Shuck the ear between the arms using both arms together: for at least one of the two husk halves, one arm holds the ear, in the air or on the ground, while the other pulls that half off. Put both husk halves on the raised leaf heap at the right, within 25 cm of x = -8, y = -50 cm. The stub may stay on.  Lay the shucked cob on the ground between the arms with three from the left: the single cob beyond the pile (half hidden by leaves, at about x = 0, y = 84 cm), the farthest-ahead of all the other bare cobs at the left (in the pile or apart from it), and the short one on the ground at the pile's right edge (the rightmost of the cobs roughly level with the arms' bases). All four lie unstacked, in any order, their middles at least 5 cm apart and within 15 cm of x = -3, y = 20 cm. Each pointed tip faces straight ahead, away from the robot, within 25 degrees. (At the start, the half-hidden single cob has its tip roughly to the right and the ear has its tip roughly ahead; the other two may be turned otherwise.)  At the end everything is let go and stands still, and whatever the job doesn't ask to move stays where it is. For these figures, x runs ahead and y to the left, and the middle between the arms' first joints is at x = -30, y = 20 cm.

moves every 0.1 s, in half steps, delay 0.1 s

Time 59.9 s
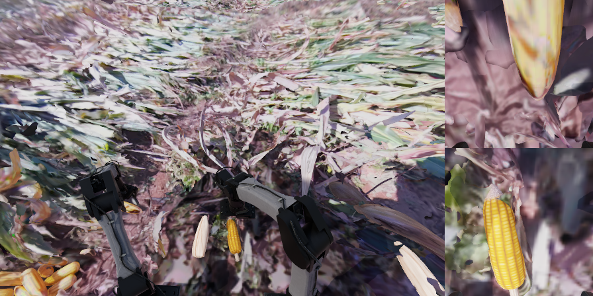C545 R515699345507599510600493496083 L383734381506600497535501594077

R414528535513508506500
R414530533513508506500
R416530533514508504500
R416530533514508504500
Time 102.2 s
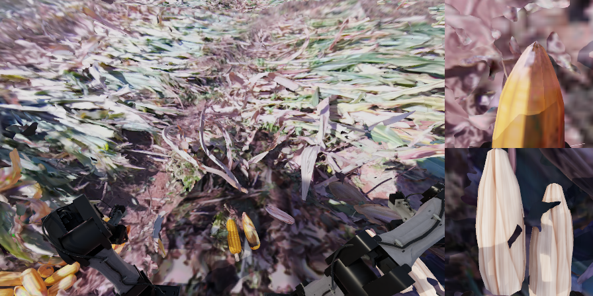C545 R634657302523597502597477495068 L396721334514598511599486493043

L577464553506484497490
L579466547508484497490
L581468545508484497490
L582470543509482495490
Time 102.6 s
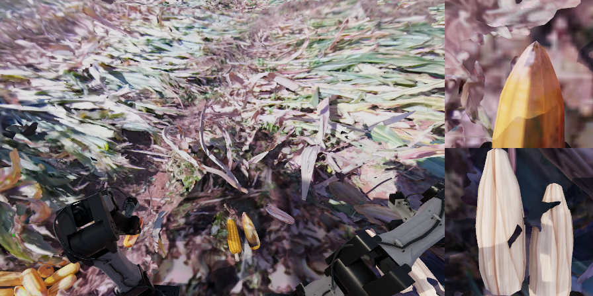C545 R634657302523597502597477495068 L409719340516598511599484496043

L582472543511482495490
L584474540513482495490
L584476540514484498490
L584476542518484498490
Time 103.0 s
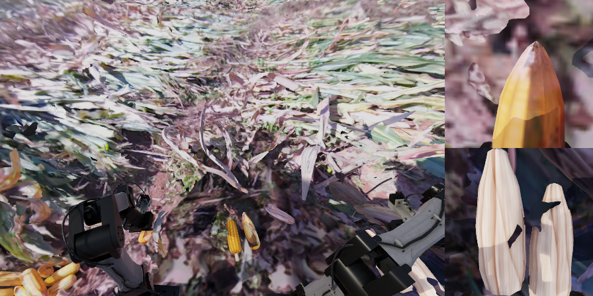C545 R634657302523597502597477495068 L424718343519598508598481501043

L582476543520484498490
L582476541521482496490
L582474537521482496490
L585476534523482496490
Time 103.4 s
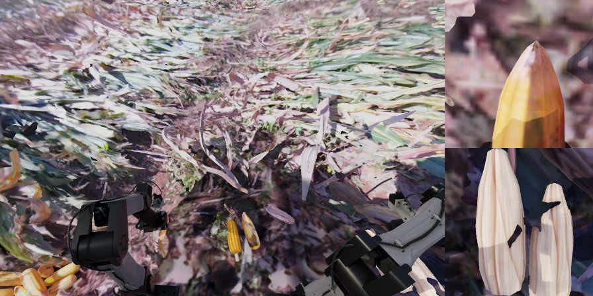C545 R634657302523597502597477495068 L438718343520598507598480504043

L585476530523482496490
L586476526523482496490
L582474523523482496490
L580474521525482495490
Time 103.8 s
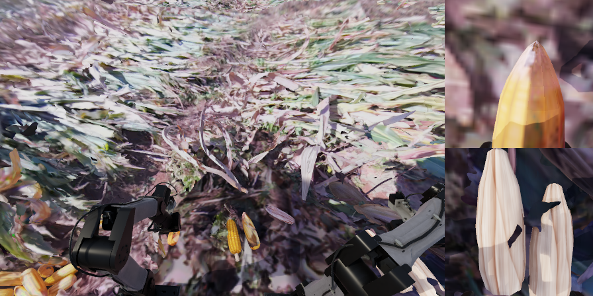C545 R634657302523597502597477495068 L452719341521597508597478507043

L581474517525480495490
L581474513525480495490
L583474513525480493490
L577494515523480494490
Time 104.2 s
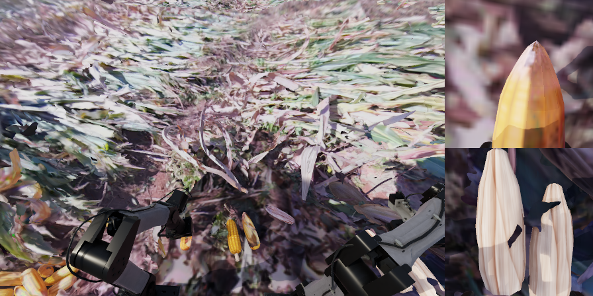C545 R634657302523597502597477495068 L465719335522597508597478510043

L570512518523480494490
L560520523521482496490
L541534531516484498490
L526534539516488498490
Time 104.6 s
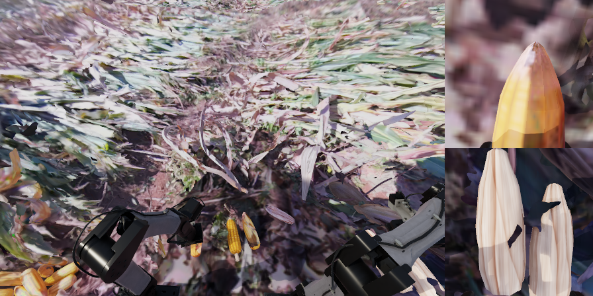C545 R634657302523597502597477495068 L474723331520598508597479514043

L519532544516490498490
L517524542516494498490
L519514542519496496490
L519506542519498496490
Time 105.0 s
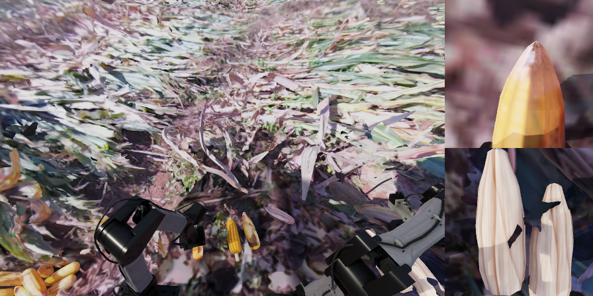C545 R634657302523597502597477495068 L475731331517598506597482519043

L519504542516498498490
L518504540516498500490
L519504542514498500490
L523500547516500498490
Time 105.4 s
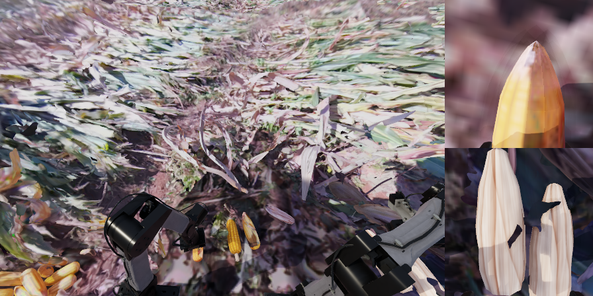C545 R634657302523597502597477495068 L474735330515599503597485520043

L526498551516500498490
L526492551519500496490
L526488551521500494490
L526488551521500494490
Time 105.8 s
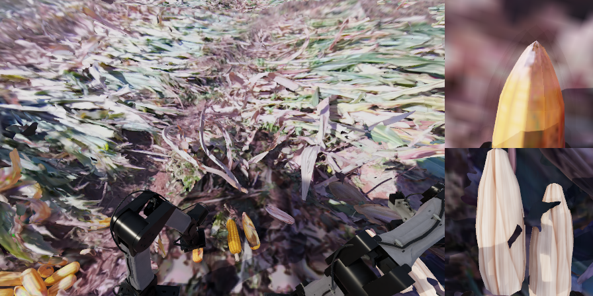C545 R634657302523597502597477495068 L474736329513599500597487520043

L526488551521500494490
L526488551521500494490
L526488551521500494490
L527488549521500494490
L525488549521500494490
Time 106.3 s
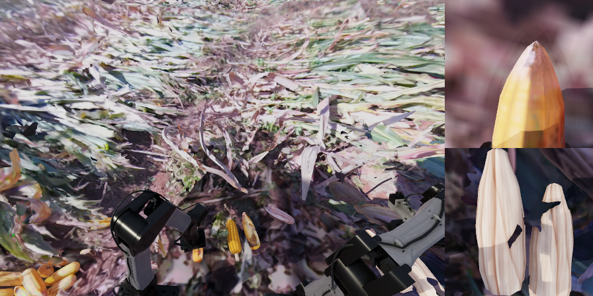C545 R634657302523597502597477495068 L474736329513599500597487520043

L527488549523500494490
L525488549523500494490
L525488549521500492490
L518490534515500494490
L505496511
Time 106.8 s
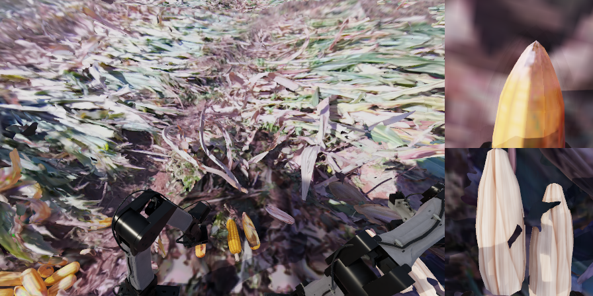C545 R634657302523597502597477495068 L477735336516598509597483518043

L495500493
L493502489
L493502487
L493502487
L493502487
L493502487
L493502487
L493502489
L495500491
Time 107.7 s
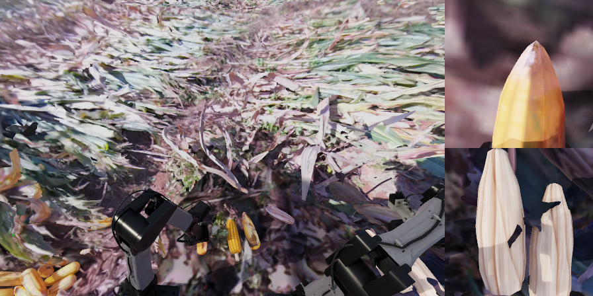C545 R634657302523597502597477495068 L478735337516598511597482518043

L497498494
L498498496
hold
hold
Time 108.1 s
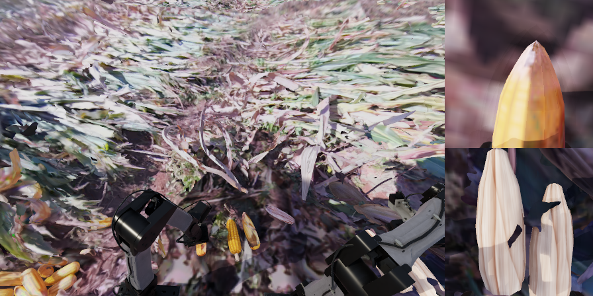C545 R634657302523597502597477495068 L477735336516598510597483518043

hold
L502496502
hold
hold
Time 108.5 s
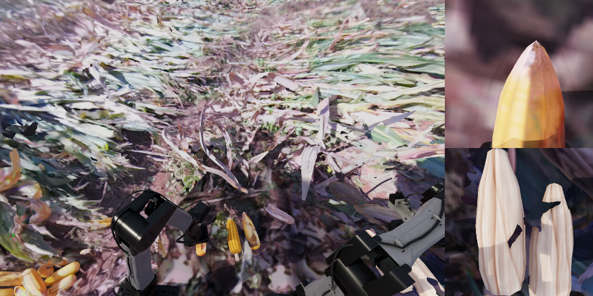C545 R634657302523597502597477495068 L477735336516598510597483518043

hold
hold
L500500502500500500514
L500500500500500500514
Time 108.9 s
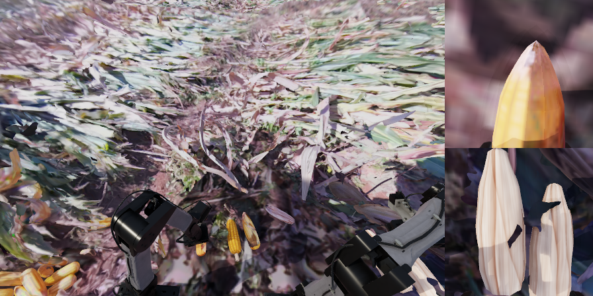C545 R634657302523597502597477495068 L477735336516598510597483518043

L502500500500500500511
hold
hold
hold
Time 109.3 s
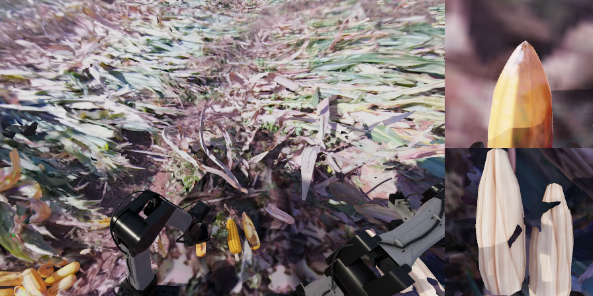C545 R634657302523597502597477495068 L477734336516598511597482518056

L500476500509500495500
L500446500517500488500
L500422500524500485500
L502414502522500484500
L477440509515490496500
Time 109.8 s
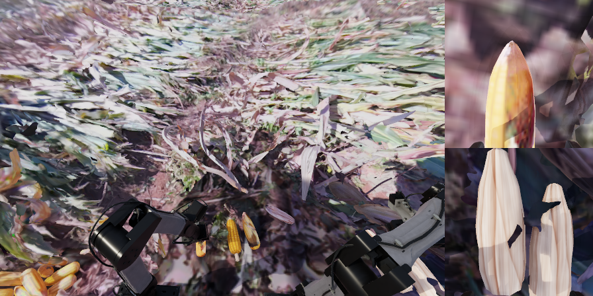C545 R634657302523597502597477495068 L478725337523595521595474516056

L452466515506482505500
L427494520501472512500
L410504528502464516500
L408504534506462517509
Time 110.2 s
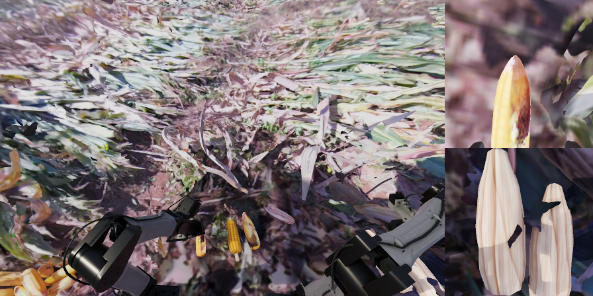C545 R634657302523597502597477495068 L473718340522594527593472522056

L407502536508462517509
L404504531510462517516
L404504530510462519512
L402502527510462519509
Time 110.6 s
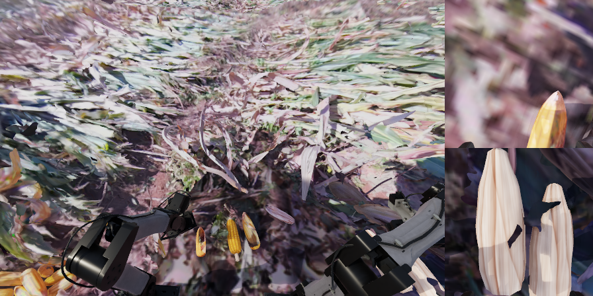C545 R634657302523597502597477495068 L461718345512594532590476537069

L404498533512462519500
L402498533512460519500
L402500533512460519500
L403504535512460519500
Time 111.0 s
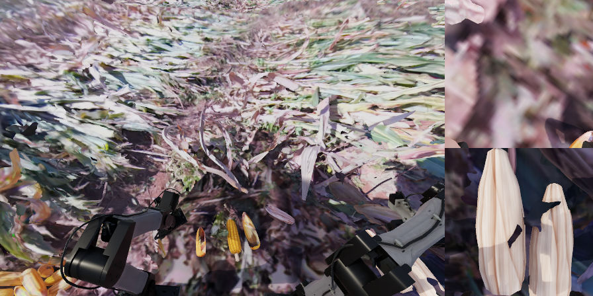C545 R634657302523597502597477495068 L446719348497594534582483555077

L403510537510462519500
L405516540510462519500
L404516546512462519500
L405512554516462522500
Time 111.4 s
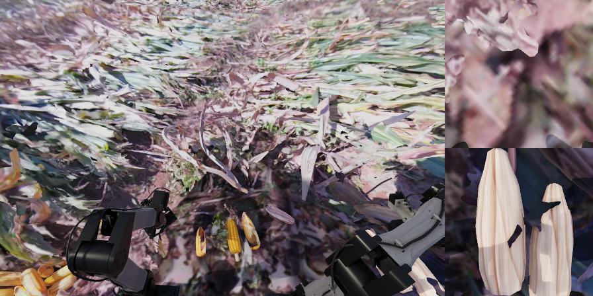C545 R634657302523597502597477495068 L432722349484594531571489569077

L405510560518462522500
L405510562518462522500
L403510560515462524500
L401512555513462524500
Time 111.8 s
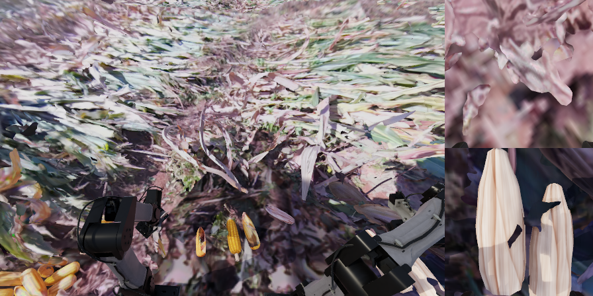C545 R634657302523597502597477495068 L420726352472592528559494580077

L399514553513462524500
L398516547511460525500
L398516545509460525500
L397516543509460525500
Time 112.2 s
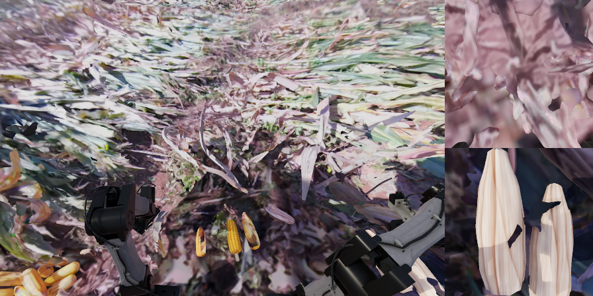C545 R634657302523597502597477495068 L407730357460589523545497589077

L397518539507460525500
L402518531505462525500
L413516526504466523500
L424514518502470520500
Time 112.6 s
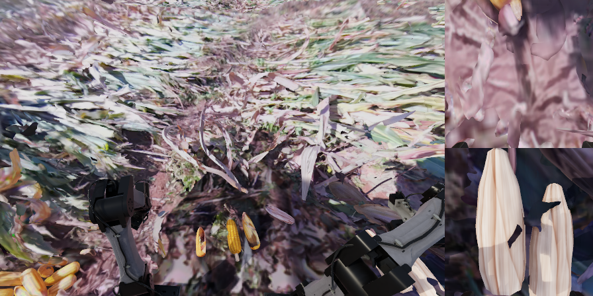C545 R634657302523597502597477495068 L395734363450585516529499596077

L445510510500478516500
L452512501498480516500
L458514497496482514500
L456516497496482514500
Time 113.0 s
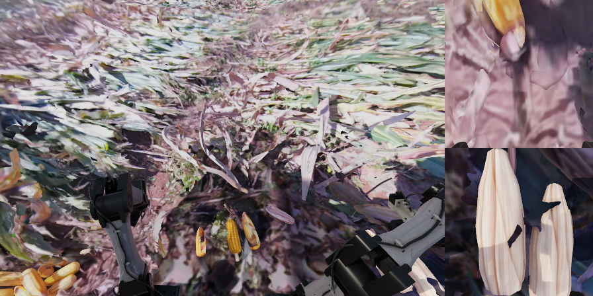C545 R634657302523597502597477495068 L388735366445582513521498598077

L458514495495482511500
L460514494495484511500
L463514492493484511500
L465514490493486511500
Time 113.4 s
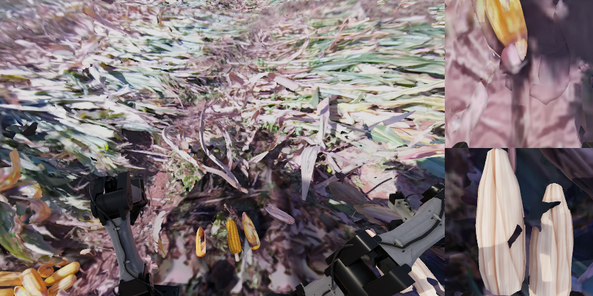C545 R634657302523597502597477495068 L384736368443581511515498599077

L467516490493486511500
L471514489493488509500
L477512487493490509500
L479510486493492507500
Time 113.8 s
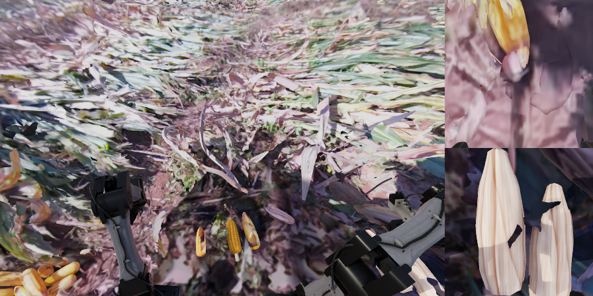C545 R634657302523597502597477495068 L382736368441580508512499599077

L481510486495492508500
L481510488495492508500
L481510488495492508500
L485508490495494508500
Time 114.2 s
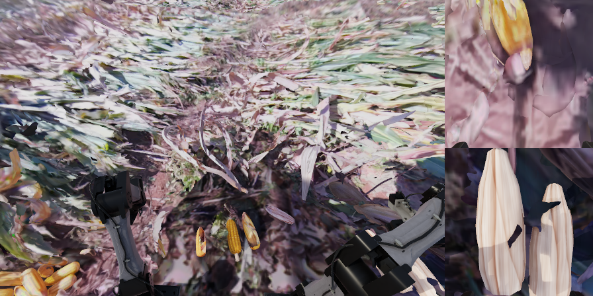C545 R634657302523597502597477495068 L381737368440580507511500599077

L491504493497496506500
L494500497
hold
hold
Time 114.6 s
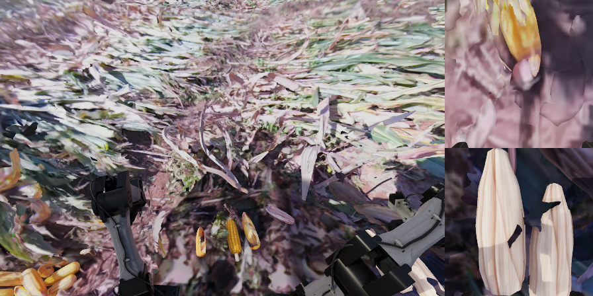C545 R634657302523597502597477495068 L380738367438578504509502600077

hold
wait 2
L474506501502496486500
L448512500501492474500
L429518502502488462500
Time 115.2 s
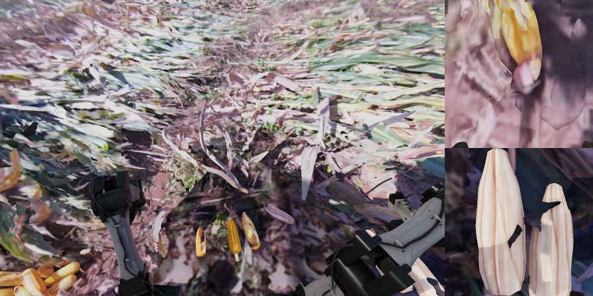C545 R634657302523597502597477495068 L377738367439579503506501600077

L432524498501492456500
L450532498498498449500
L460536498498500445500
L462536500498502443500
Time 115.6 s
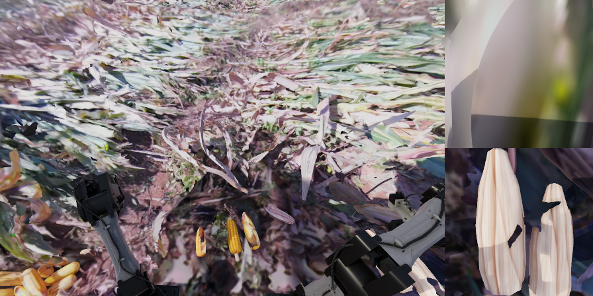C545 R634657302523597502597477495068 L360739367451587499493497600077

L464534498500500444500
L466532494500500444500
L470532495500500442500
L481532494498502443500
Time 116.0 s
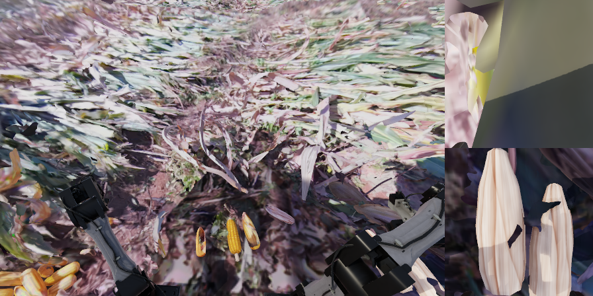C545 R634657302523597502597477495068 L345742368469595499485496599077

L491532493500502444500
L519542490497504453500
L539550490496508461500
L551552492493510469500
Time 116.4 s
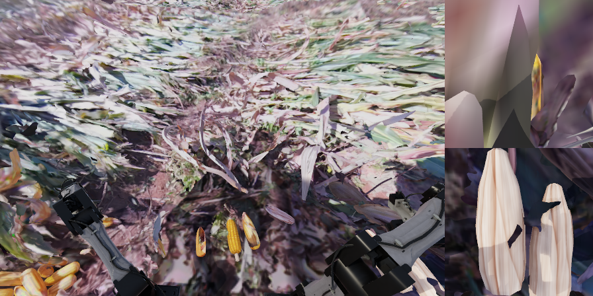C545 R634657302523597502597477495068 L336747368485599499480498598077

L544538499497510475500
L535528508500510482500
L529520511504510486500
L527520513504508486500
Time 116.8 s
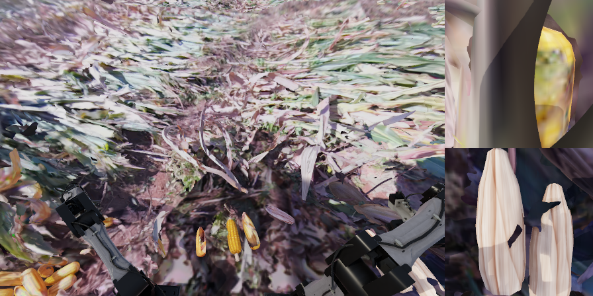C545 R634657302523597502597477495068 L338753365492600495480503598077

L527518511504508486500
L527520511504508486500
L529520509504508486500
L527522511503508488500
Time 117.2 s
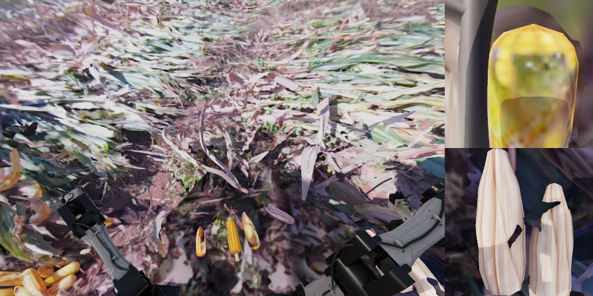C545 R634657302523597502597477495068 L338755366493600495480503598078

L525524511503508488500
L525518513505508489500
L523512513505508489500
L523506515505508491500
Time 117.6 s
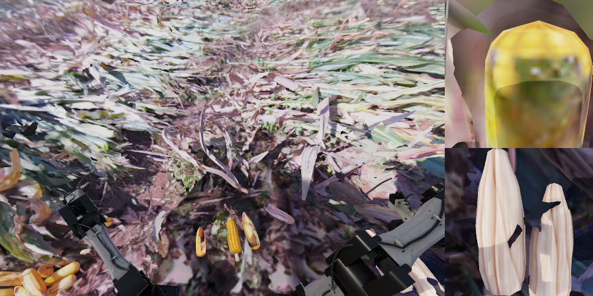C545 R634657302523597502597477495068 L339758365494600494480504598078

L523506513505508491500
L523506513505508491500
L523506513505508491500
L521506510505508491500
L517506506503506492500
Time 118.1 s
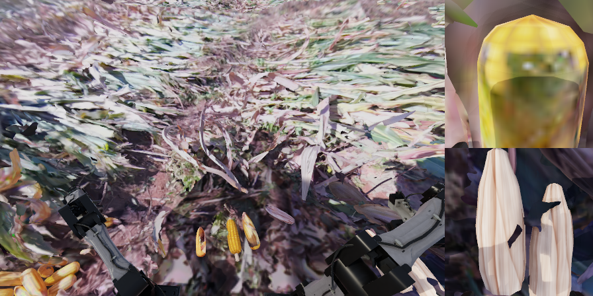C545 R634657302523597502597477495068 L340758366495600496482503598078

L512504501501502494500
L510504499
L506504497
L504502498
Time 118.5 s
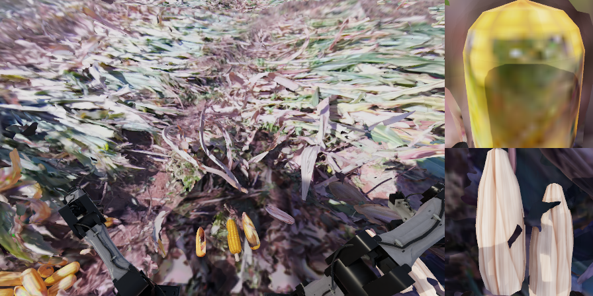C545 R634657302523597502597477495068 L341758367498600498483502599078

hold
L498496502
L496494504
L496496504
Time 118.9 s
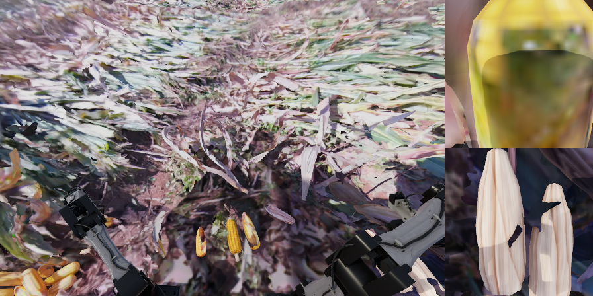C545 R634657302523597502597477495068 L342759366499600497483503599078

L498496504
L498498502
hold
hold
L498498502500500502462
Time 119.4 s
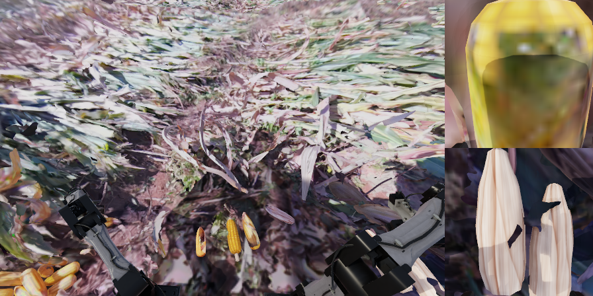C545 R634657302523597502597477495068 L341759366499600497483503599078

L498498502500500502462
L498498502500500502479
L498498500500500502490
L498498500500500502490
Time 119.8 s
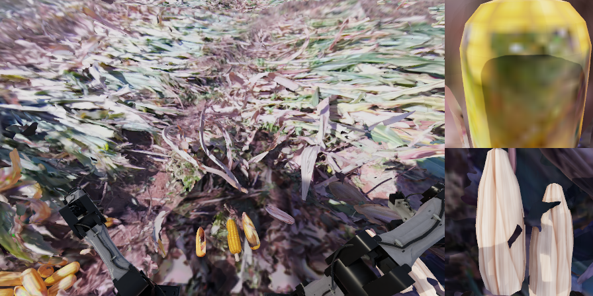C545 R634657302523597502597477495068 L341759366499600497483503599051

L498498500500500502490
L498454500502500504490
L498410500503500506490
L506384499503508506490
L503358508507514509490
L510368515511530511490
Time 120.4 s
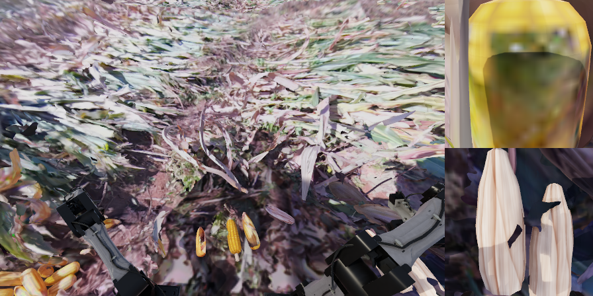C545 R634657302523597502597477495068 L345754364501600495484505599051

L527394511511544509490
L542426505509554507490
L544446507509558507490
L539448512513560510490
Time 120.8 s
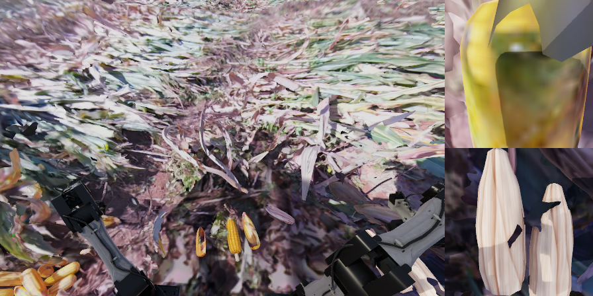C545 R634657302523597502597477495068 L353743362501600494503506600051

L532438520517562512490
L530432523519562512490
L529430527521562512490
L531436526521562510490
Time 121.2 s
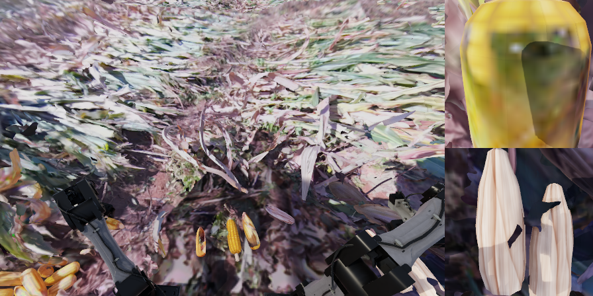C545 R634657302523597502597477495068 L363741359501600494531506595051

L538440522519562508490
L540444521519562506490
L542444519519562506490
L542444521519562506490
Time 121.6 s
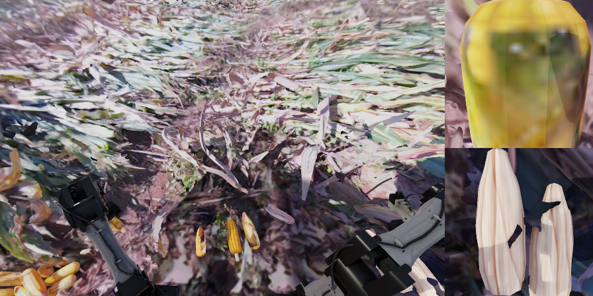C545 R634657302523597502597477495068 L371737358500600495557504582051

L544444521519562506490
L546446521520562504490
L548448519520560504490
L548450517518560502490
